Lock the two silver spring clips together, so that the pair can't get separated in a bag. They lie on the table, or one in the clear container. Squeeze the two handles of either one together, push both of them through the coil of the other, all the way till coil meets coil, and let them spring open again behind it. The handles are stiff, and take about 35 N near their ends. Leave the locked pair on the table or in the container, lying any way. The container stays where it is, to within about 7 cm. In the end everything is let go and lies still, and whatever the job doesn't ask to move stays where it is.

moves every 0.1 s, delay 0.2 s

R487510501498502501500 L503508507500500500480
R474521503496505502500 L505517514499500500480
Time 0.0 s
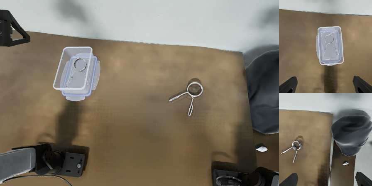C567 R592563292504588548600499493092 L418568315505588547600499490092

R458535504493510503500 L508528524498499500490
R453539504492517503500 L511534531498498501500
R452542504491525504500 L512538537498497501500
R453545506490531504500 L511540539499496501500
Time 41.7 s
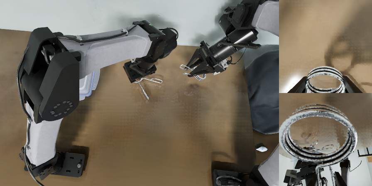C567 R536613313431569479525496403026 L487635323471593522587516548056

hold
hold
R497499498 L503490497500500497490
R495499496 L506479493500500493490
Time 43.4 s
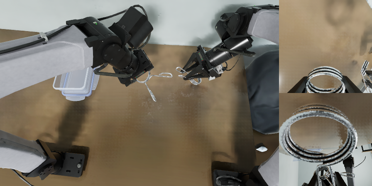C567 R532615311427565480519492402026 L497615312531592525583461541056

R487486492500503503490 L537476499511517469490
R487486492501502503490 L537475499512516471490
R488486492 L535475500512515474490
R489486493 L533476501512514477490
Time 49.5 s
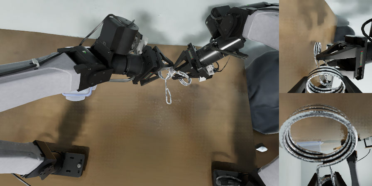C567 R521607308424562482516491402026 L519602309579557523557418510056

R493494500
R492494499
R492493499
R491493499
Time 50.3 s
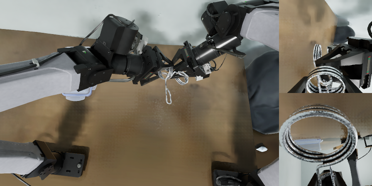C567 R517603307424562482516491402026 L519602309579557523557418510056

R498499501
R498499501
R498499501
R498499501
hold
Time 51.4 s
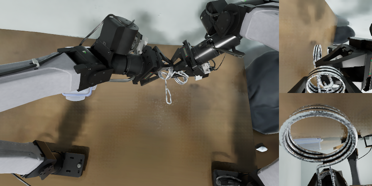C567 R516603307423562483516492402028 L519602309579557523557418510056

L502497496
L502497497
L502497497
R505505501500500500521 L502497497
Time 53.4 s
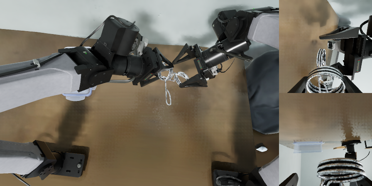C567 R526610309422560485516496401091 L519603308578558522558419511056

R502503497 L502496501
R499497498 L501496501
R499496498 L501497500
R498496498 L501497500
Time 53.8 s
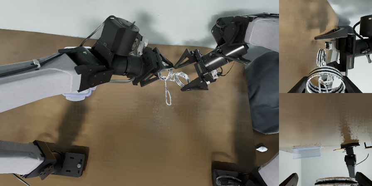C567 R528615308423562483516492402091 L519603309578558522557419510056

R498496499 L501497500
R498496500 L500497500
R498496500 L500497500
R499497501 L501497500
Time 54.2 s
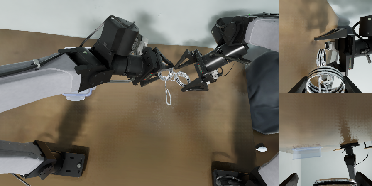C567 R528615308424562482516491402091 L519603309578558522557419510056

R499497502 L501498500
R499497502 L500497500
R499497502 L500497501
R499497502 L500498500
R500497502 L501498500
R500497502 L501498500
R500497501 L500498501
R499498501 L500498501
L500498500
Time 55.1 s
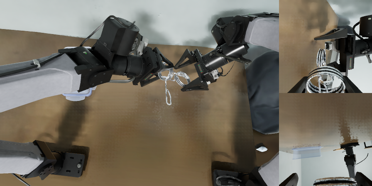C567 R528614308424562482516491402091 L519603309579558522557419510056

L501498500
R500500494 L501498500
R499500488 L500498501
R499500488501500500460 L500498501
R499501491501500500460 L500498501
R499502497502499500474 L501498500
R498503498502499501487
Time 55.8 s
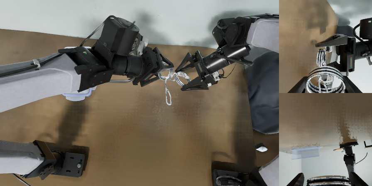C567 R528614306424562482515490402066 L519603309579558522557419510056

R498503498502499501487
R498503498502499501487
R498503498
R499503499
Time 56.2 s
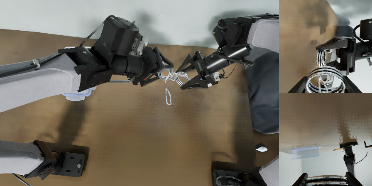C567 R528614306424562482515490402060 L519603309579558522557419510056

R494497500502499502490 L501500500499500500490
R490491500502499503490 L501502499
R484483500502499505490 L501505498498501501490
R477476500503498507490 L501509496497501501490
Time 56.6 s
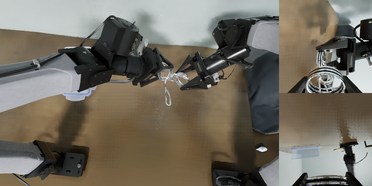C567 R528614305423561482515490402060 L519603308578558521558419510056

R471468500504497510490 L501512494496501502490
R465460499504496513490 L502516492495502503490
R459454498504496514490 L503517491495502503490
R455447499505495515490 L504516491496502502490
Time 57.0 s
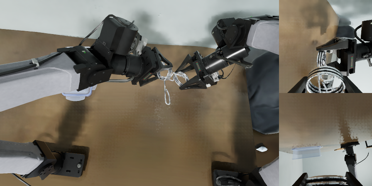C567 R527614306424562483514490401060 L518603309578559522558419511056

R456446500505496515490 L505515491497502502490
R462450500503497513490 L505514493498502502490
R477464501500500509490 L504515494498502502490
R477466500499499510490 L504516494498502503490
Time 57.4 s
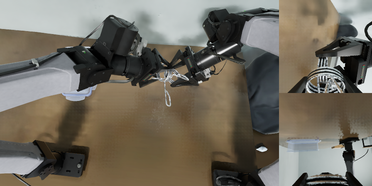C567 R518607305422560482518495402060 L518603308578559520558420512056

R477467500499499511490 L504517493498502503490
R478467499499499511490 L504517493497502503490
R477467499499499511490 L504517493497502503490
R477467499499499511490 L504517493497502503490
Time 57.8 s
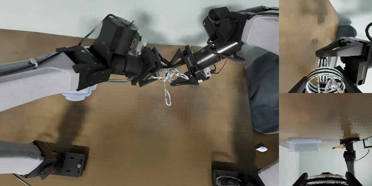C567 R518606306422561483518495402060 L518603308578559521558419512056

R478467499499499511490 L504518493497502503490
R478467499499499511490 L504517493497502503490
R489483499500499506490 L502509496499501501490
R500500499500500500490 L500500499500500500490
hold
R498498499
R498498500500500500525
R498498500499500500525
R499498500499500500517
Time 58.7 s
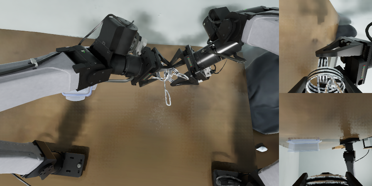C567 R518606306422561483518496402063 L518603308578559520558419512056

L500502499
L499503499
L499503499
L499503499
L499503499
R510491502 L499503499
R519484504 L499503499
R531476505 L499503499
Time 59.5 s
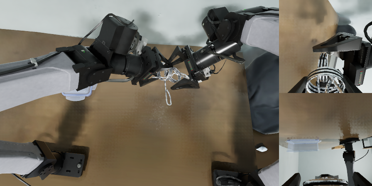C567 R518606305423561483519495402083 L518602308579558521557419512056

R542472505 L499503500
R548472502 L499503500
R548474497496498500500 L499503500
R540484493498497499500 L494509501503499501490
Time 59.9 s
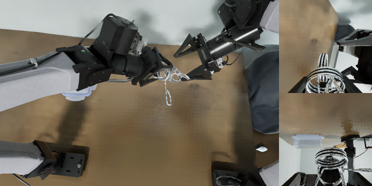C567 R527596309422561487516499401083 L518602308579558520557419512056

R532491491501496499500 L490516502507499501490
R519500490500496499500 L487523502512499501490
R511503493500496498500 L487526504517500502490
R507505495499497498500 L490524507522501502490
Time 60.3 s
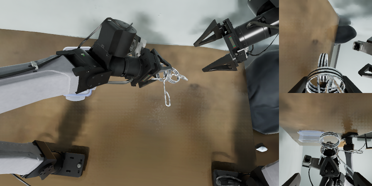C567 R538588310421560489515502401083 L517605308578558523557419510056

R506505497499498498500 L494520509525501501490
R506505498 L496518509527501500490
R506505498 L497520510527501501490
R505505499 L497526510526501501490
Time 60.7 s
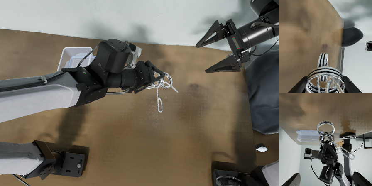C567 R539587309421560488517503402083 L513613308577556532559420498056

R504505499 L497533511524501502490
R502504500 L497535509517500502490
R501504500 L497530508512500502490
R500503501 L499519507509500500490
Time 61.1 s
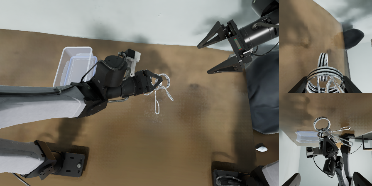C567 R540588309422561487518503402083 L512620310577548541559422480056

R500502501 L500515505507500500490
L498515503504500502490
L496515501503500503490
L496516500502500504490
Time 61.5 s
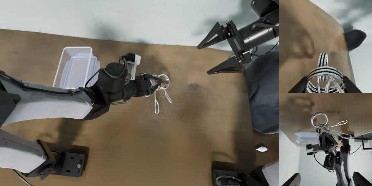C567 R541588309422561487518502402083 L512623312578544545558423475056

L495517499501500504490
L495518499500500504490
L495519498500500505490
L495517498499500504490
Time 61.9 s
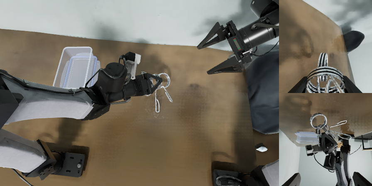C567 R541588309422561487518502402083 L512623312578542546557423473056

L497510499
L499503500
hold
hold
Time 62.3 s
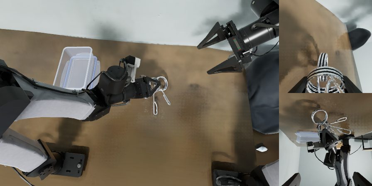C567 R541588309422561487518502402083 L511627312577545545560425474056

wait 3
L499503500
L499506500
L499507500
L500506500
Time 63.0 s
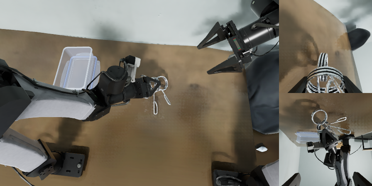C567 R541588309422561487518502402083 L511627312577545546560425473056

L500502501
hold
hold
hold
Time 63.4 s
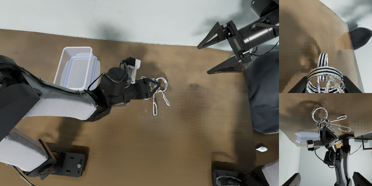C567 R541588309422561487518502402083 L511629312577545545560425473056

hold
hold
L500500500500500500518
L500500500500500500518
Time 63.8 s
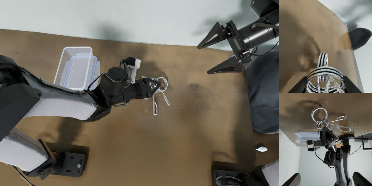C567 R541588309422561487518502402083 L511629312577545545560425473056

L500500500500500500516
L499502499
L499504499
L498505499
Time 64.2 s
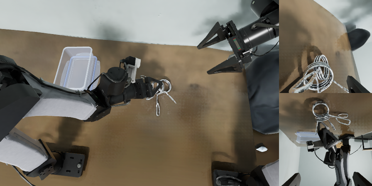C567 R541588309422561487518502402083 L512628312578543546559424472072

L498505499
L499505498
L492501495
L486497492
L477489487
L473476486
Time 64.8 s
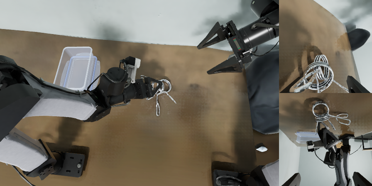C567 R541588309422561487518502402083 L511629311577544546559424473072

L471465485
L471464483
L472469481
L473475481497503503500
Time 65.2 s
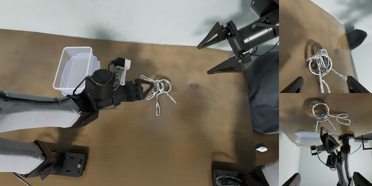C567 R541588309422561487518502402083 L502621308577543548559424473072

L477483482496503504500
L480490483495503505500
L487499485495503505500
L492503489496503504500
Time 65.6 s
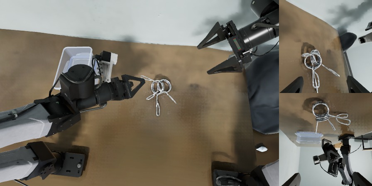C567 R541588309422561487518502402083 L495609305577540549558423471072

L496504492497502503500
L497501495498502502500
L498498496
L499496496
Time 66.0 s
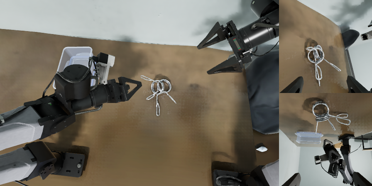C567 R541588309422561487518502402083 L493610303576544547560425473072

L500494498
L500494499
L501496500
L501496501
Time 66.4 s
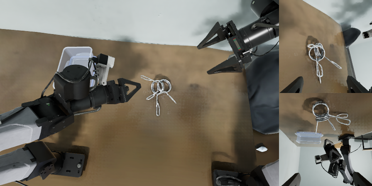C567 R541588309422561487518502402083 L492611301576546546561425474072

L501496502
L501496502
L501496502
L502496502
L502496502
L501496501
L501498501
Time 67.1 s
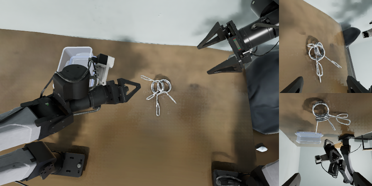C567 R541588309422561487518502402083 L492611301577546545561425473072

hold
hold
hold
hold
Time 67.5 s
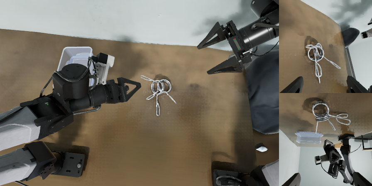C567 R541588309422561487518502402083 L493610301577545545560425473072

hold
hold
hold
hold
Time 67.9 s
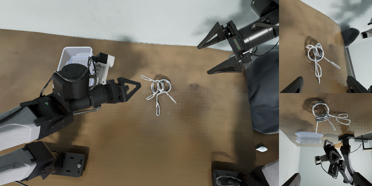C567 R541588309422561487518502402083 L493610302577545545560425473072

hold
hold
hold
hold
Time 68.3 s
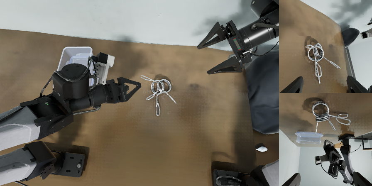C567 R541588309422561487518502402083 L493610302577545545560425473072

hold
hold
hold
hold
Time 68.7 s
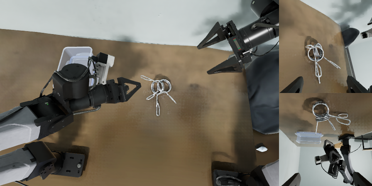C567 R541588309422561487518502402083 L493610302577545545560425473072

done
